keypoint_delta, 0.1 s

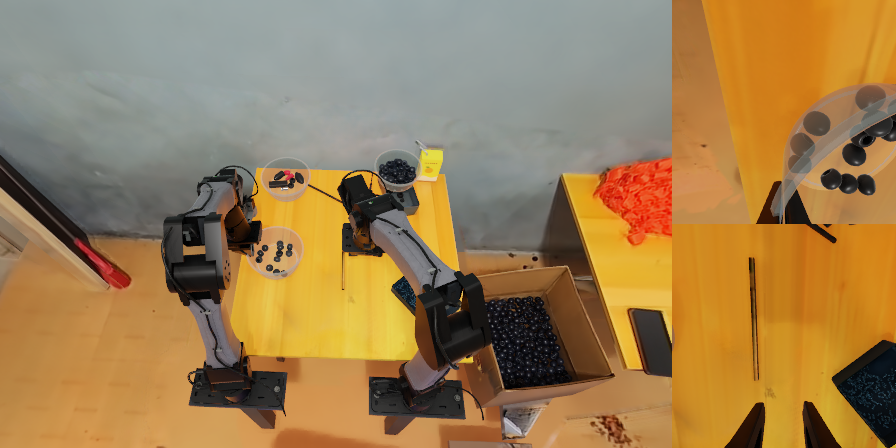R 68 854 488, 1 96 27, 100 -1 -2, 29. L -221 945 527, 15 99 -7, 99 -15 -2, 3. Camera 1000, 0 84 54, 100 0 0

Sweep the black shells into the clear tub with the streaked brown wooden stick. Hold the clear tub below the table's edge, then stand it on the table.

R500500500496500500505500500 L503502500497501513506500513
